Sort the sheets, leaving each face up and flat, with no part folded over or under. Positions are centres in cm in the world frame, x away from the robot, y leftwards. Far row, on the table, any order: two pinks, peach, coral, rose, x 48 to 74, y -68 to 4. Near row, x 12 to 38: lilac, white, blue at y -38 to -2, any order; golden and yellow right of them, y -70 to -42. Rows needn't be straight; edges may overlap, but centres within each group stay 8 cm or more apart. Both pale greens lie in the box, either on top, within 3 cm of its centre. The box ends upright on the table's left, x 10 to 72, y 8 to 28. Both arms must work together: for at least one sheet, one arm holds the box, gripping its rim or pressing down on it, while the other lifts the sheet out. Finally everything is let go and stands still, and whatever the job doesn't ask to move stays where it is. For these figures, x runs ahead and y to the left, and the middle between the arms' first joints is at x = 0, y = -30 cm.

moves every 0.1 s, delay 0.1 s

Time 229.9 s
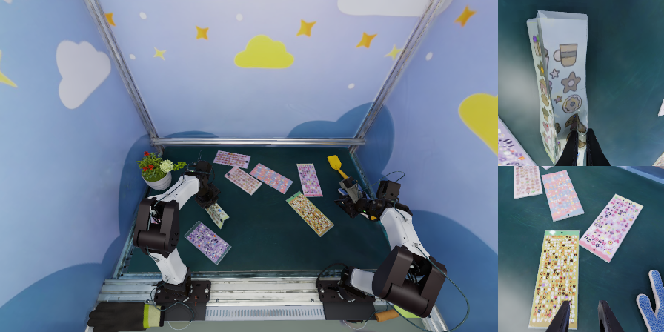C550 R596691357455566560581502559028 L464715365519597515569476568009

L515526520502497501500
L514525519502497501500
L510516514502497501500
L506508510502497501500
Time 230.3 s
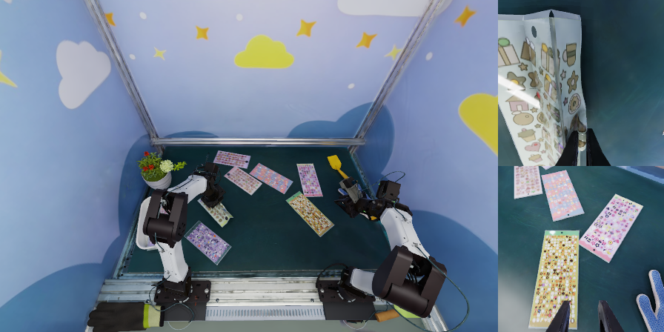C550 R596691357455566560581502559028 L468723370518597514569477569009

L503503507
L502504505
L502504503
L502504502
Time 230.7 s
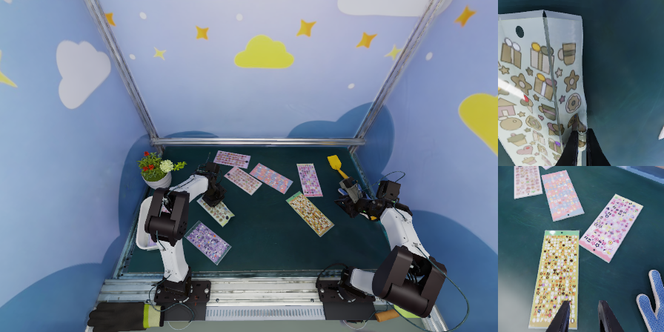C550 R596691357455566560581502559028 L469723372518597516568476569009

L502504501
L501502501
hold
hold
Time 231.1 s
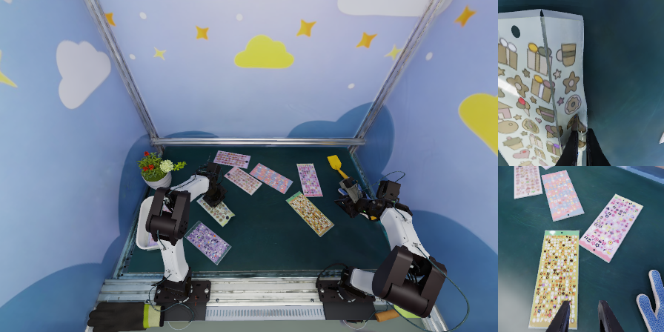C550 R596691357455566560581502559028 L469724372517597516567477570009

hold
hold
L505500505
L509501509
L509500509500501500514
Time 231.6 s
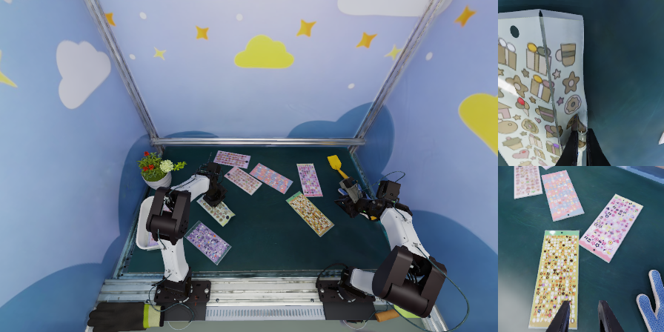C550 R596691357455566560581502559028 L470724373517597516567477570009

L505500503
L500498499500500500506
L498498497
L497498497499500500506
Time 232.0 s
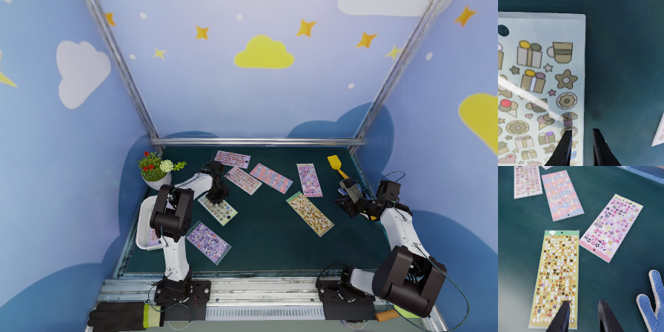C550 R596691357455566560581502559028 L472725375517597517568476570019

L497498497499500500508
L494485494499500500505
L491472491
L475463483499506502500
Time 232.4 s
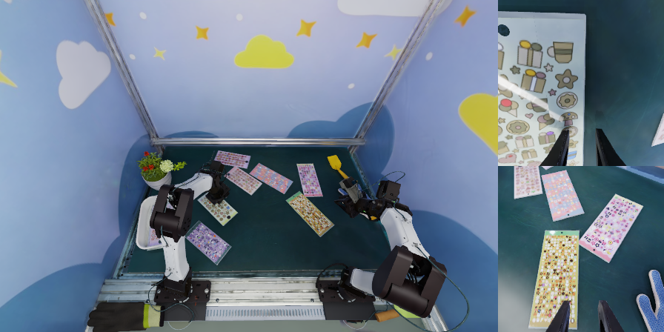C550 R596691357455566560581502559028 L472724374517597516568477570027

L460456476499511503500
L446456469497515504500
L442461463495519505500
L443467458493523505500
